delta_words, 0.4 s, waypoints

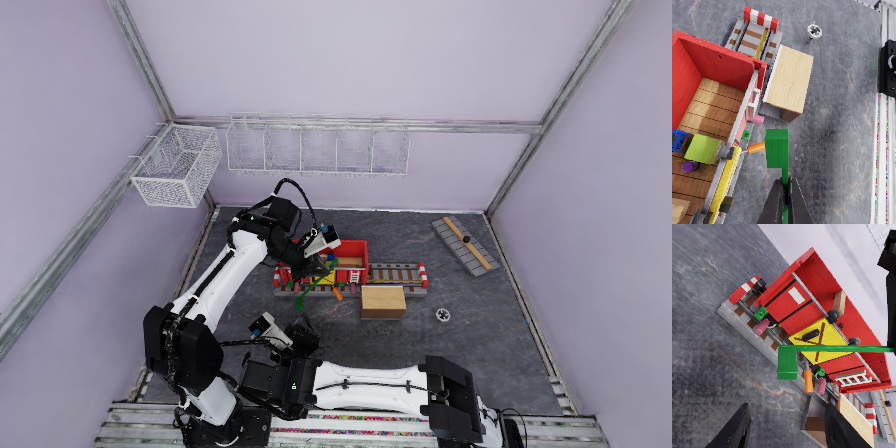R -90 691 260, -4 41 91, 67 -66 33, 49. L -24 634 371, 69 72 -1, 23 -24 -94, 3. Camera 859, 1 77 64, 100 -1 0

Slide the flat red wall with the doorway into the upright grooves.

R away 2 tipaway 0 close 1 L up 4 near 2 cw 1 tipright 1 close 3
